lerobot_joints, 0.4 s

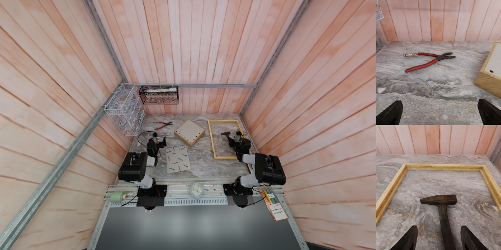R joints -13 86 21 43 -15 -5, 380 -341 93, 93 6 -36, 6 -100 -2, 51. L joints 1 91 16 60 4 -2, 382 293 101, 97 -7 -24, -6 -100 5, 91. Camera -114 66 878, 63 -2 -77, -2 -100 1
{"right_j1.pos": -12.5, "right_j2.pos": 85.7, "right_j3.pos": 20.9, "right_j4.pos": 43.4, "right_j5.pos": -14.6, "right_j6.pos": -4.7, "right_grip.pos": 57, "left_j1.pos": 0.5, "left_j2.pos": 90.5, "left_j3.pos": 16.4, "left_j4.pos": 60.3, "left_j5.pos": 4.1, "left_j6.pos": -1.9, "left_grip.pos": 100}

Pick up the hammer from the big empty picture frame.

{"right_j1.pos": -16.4, "right_j2.pos": 88.5, "right_j3.pos": 37.2, "right_j4.pos": 10.0, "right_j5.pos": -21.0, "right_j6.pos": -17.6, "right_grip.pos": 56, "left_j1.pos": 0.5, "left_j2.pos": 90.5, "left_j3.pos": 16.4, "left_j4.pos": 60.3, "left_j5.pos": 4.1, "left_j6.pos": -1.9, "left_grip.pos": 100}
